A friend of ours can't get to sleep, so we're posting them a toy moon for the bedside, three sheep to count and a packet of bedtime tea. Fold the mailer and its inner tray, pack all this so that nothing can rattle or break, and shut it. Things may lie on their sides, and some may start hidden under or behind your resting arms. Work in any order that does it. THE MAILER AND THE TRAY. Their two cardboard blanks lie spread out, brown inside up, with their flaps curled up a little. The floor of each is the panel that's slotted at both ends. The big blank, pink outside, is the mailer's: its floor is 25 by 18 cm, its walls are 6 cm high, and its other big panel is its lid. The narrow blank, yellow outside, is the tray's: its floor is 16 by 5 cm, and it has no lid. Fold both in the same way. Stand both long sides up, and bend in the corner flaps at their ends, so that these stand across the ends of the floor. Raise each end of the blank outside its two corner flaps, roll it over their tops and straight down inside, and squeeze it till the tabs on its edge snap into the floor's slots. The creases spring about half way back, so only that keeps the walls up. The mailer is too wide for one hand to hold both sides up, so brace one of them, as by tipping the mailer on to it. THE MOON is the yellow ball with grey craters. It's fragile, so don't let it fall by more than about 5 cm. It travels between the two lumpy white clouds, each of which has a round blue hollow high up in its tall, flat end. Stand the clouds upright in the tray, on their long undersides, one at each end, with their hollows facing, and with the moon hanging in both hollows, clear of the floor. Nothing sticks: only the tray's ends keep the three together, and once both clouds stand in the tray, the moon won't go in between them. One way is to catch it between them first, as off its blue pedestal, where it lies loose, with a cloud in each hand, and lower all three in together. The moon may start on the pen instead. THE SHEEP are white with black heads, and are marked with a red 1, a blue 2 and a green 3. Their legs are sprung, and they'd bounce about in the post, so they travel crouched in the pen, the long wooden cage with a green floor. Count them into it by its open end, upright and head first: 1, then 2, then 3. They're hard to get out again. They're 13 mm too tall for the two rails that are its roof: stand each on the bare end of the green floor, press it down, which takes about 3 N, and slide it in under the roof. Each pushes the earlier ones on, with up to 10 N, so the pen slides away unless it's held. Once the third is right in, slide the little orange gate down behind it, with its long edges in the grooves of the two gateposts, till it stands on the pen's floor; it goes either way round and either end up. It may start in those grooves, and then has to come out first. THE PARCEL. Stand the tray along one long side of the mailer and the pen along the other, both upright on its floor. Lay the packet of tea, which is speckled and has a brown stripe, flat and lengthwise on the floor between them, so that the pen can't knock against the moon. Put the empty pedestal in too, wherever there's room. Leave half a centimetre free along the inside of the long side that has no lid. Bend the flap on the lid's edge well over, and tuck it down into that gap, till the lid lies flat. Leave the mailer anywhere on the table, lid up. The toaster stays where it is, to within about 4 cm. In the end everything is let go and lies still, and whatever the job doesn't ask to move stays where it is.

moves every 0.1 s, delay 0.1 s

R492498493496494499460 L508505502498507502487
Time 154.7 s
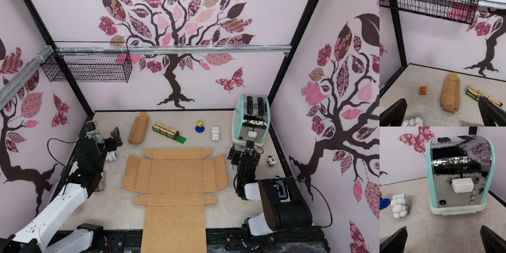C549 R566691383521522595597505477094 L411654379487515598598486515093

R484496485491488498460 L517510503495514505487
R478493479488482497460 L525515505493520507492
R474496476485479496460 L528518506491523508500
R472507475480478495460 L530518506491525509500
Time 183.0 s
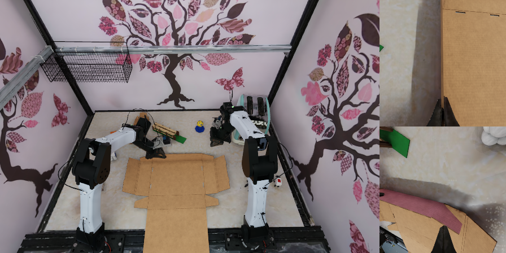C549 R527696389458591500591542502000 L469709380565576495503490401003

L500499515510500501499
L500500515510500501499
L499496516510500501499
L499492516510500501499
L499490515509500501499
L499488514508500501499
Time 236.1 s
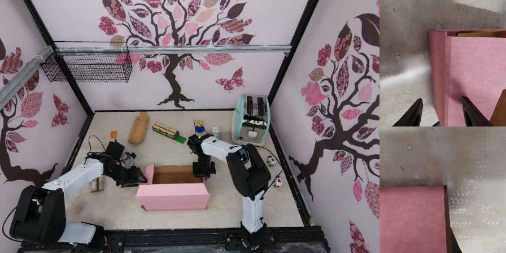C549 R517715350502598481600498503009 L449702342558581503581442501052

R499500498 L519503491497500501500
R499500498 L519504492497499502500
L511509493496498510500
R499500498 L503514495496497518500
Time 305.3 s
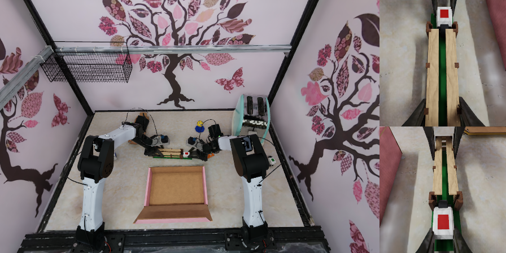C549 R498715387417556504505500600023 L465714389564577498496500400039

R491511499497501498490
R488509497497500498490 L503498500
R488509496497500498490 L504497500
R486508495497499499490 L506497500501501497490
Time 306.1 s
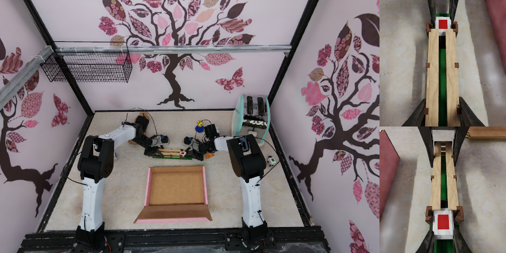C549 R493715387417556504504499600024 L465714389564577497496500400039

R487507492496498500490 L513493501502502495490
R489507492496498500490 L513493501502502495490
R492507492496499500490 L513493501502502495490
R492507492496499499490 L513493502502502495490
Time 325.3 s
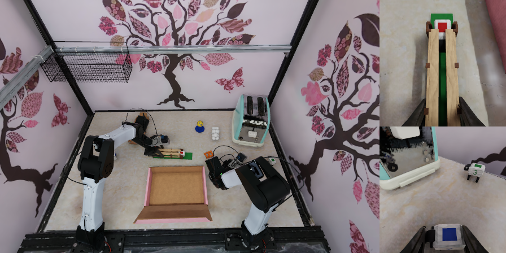C549 R565710369571537560564500423047 L465714389564577497496500400039

R503501503504502498490
R502503503504502498490
R502501503503502498490
R502498503503502499490
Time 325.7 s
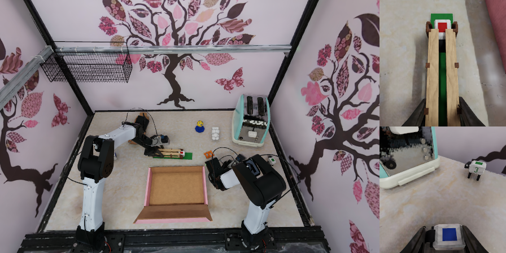C549 R565713369572536560564500423047 L465714389564577497496500400039

R503495503503502499490
R503495503503501499490
R502495503503501499490
R502495503503501499490
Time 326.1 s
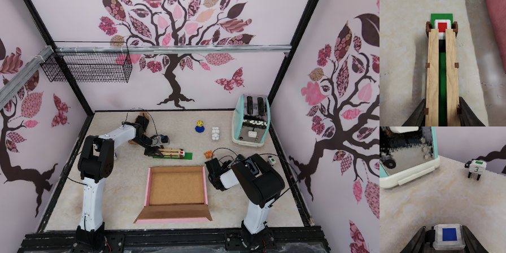C549 R565712369572535560564500423047 L465714389564577497496500400039

R502495503
R502496503
R502496502
R503496502
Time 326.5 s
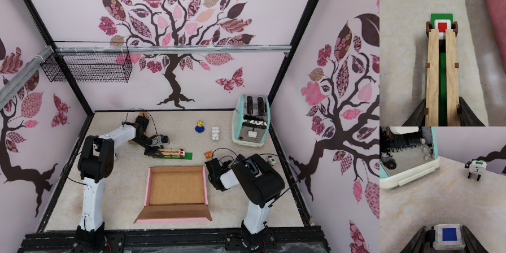C549 R565712369572535560564501423047 L465714389564577497496500400039

R503496502
R502496502
R502496502
R502496502
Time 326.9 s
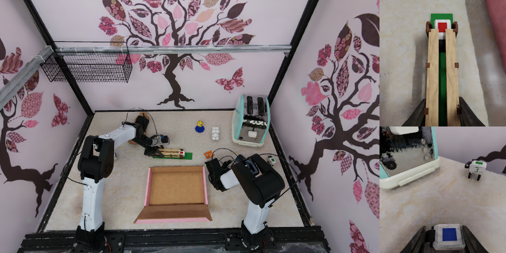C549 R565712369572535560564501423047 L465714389564577497496500400039

R502496502
R502496502
R502496502
R502497502
R501497502
R501498502
R501498502
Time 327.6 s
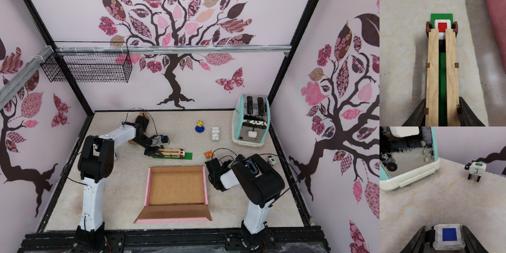C549 R566712369572534561564501423047 L465714389564577497496500400039

R500499501
R500499501
hold
hold
R500500501500500500524
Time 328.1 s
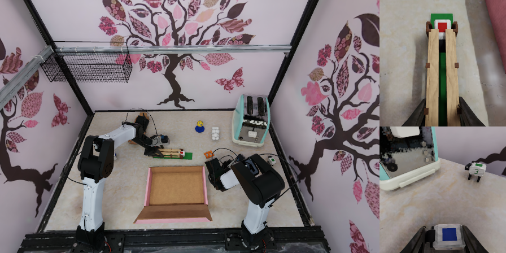C549 R566712370572534561564501423050 L465714389564577497496500400039

R500500500500500500524
R498493498500500500517
R495486496
R493474493500499500500
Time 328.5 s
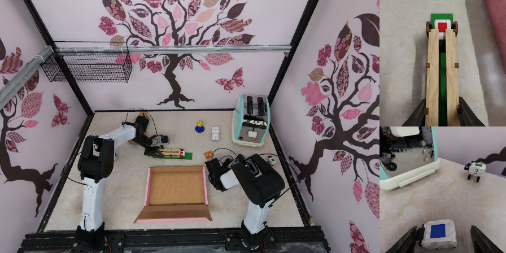C549 R566712368573534560564498423069 L465714389564577497496500400039

R489462493502498501500
R491465494502491501500
R496474495499486500500
R502486494496480499500
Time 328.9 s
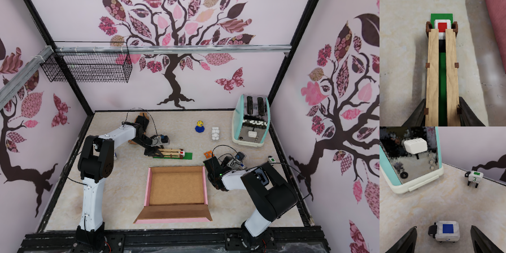C549 R563702365566535567571499430069 L465714389564577497496500400039

R500489499496477500500
R500487504498475501500
R498485508499473501500
R496487509499471500500
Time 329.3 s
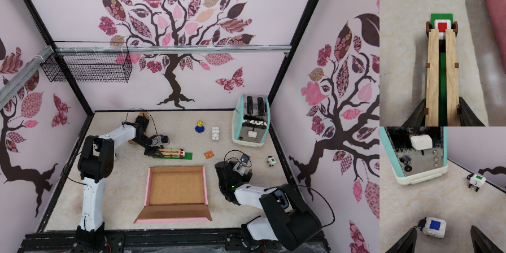C549 R567701363551540576584496446069 L465714389564577497496500400039

R494488509499470500500
R492489508499468500500
R491490507499468500500
R489491506499467500500
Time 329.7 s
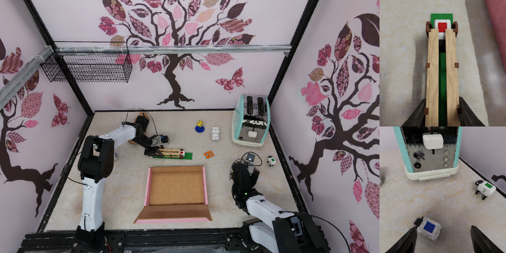C549 R570699363532543584594496466069 L465714389564577497496500400039

R487494505498466499500
R486497502497465499500
R485497501497464499500
R484495500497464500500
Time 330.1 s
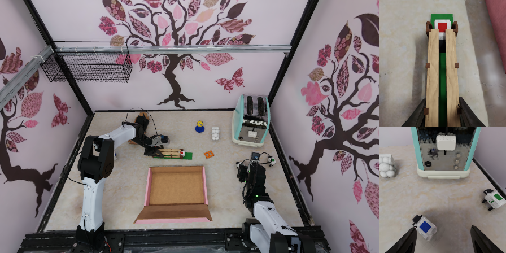C549 R573701363515548587599494486069 L465714389564577497496500400039

R484491502499464500500
R484486504501464500500
R485486503501464500500
R486487501501464500500
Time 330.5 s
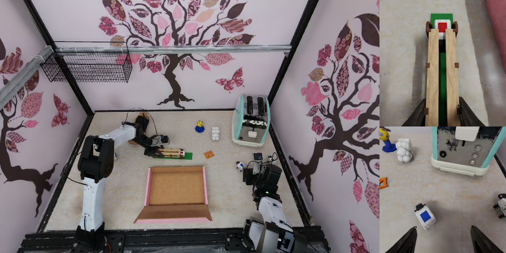C549 R573702362488554583599496517069 L465714389564577497496500400039

R487486499502464500500
R488488497502465501500
R488489496501466502500
R489490494501467502500
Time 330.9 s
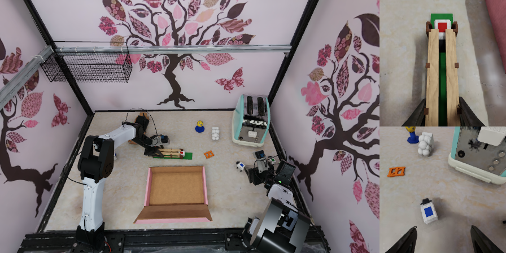C549 R574701363468557575591498540069 L465714389564577497496500400039

R490490493501468502500
R488490492502476503500
R486491492503484504500
R486490492504491504500
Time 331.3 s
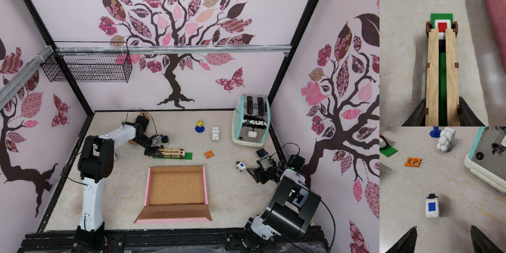C549 R574701362452560564579499561069 L465714389564577497496500400039

R490490496504495504500
R493489499504497504500
R495489500504498504500
R495489501504498504500
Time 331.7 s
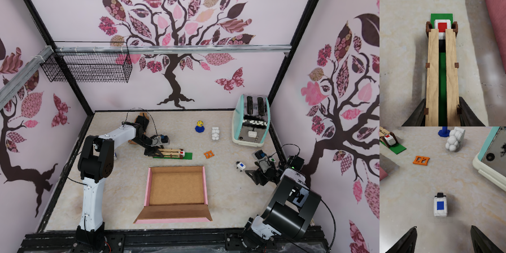C549 R573701361450560563577498563069 L465714389564577497496500400039

R496489501504498504500
R496489501504499504500
R496489501504499504500
R496489502504499504500
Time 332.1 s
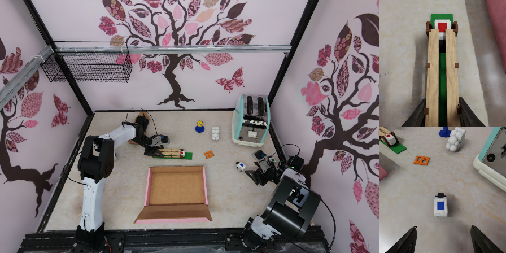C549 R573701361450560563577498564069 L465714389564577497496500400039

R496489501503499504500
R496489501503499505500
R496489501503499505500
R496489502504499504500
R497489502504499504500
R497489502504499504500
R496489502504499504500
R496489502504499504500
R496489501504499504500
R496489501503499504500
R496489501503499504500
R496489502504499504500
R497489502504499504500
R497489502504499504500
R493497505504499504474
R490505509504498504474
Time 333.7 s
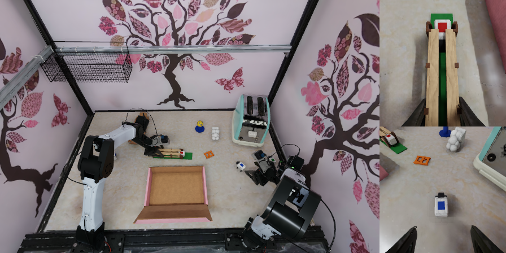C549 R573701361450559563577498564060 L465714389564577497496500400039

R487512511503498505484
R487514511503498505500
R491507510503499504500
R494503510504500503500
